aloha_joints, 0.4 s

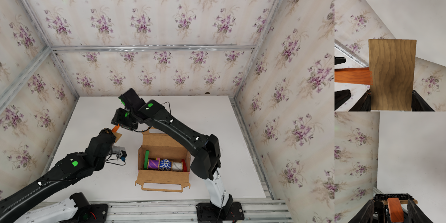R joints 51 118 123 -50 -15 58, 308 155 272, 23 70 -68, 10 -71 -69, 48. L joints -45 52 45 -31 -47 103, 266 211 244, 90 14 -41, -40 63 -66, 53. Camera -141 -57 885, 65 -1 -76, -1 -100 1
[-0.789, 0.912, 0.779, -0.545, -0.826, 1.793, 0.58, 0.891, 2.060, 2.147, -0.869, -0.267, 1.012, 0.52]

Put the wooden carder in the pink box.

[-0.784, 0.910, 0.781, -0.547, -0.820, 1.796, 0.14, 0.884, 2.039, 2.097, -0.843, -0.275, 1.007, 0.00]
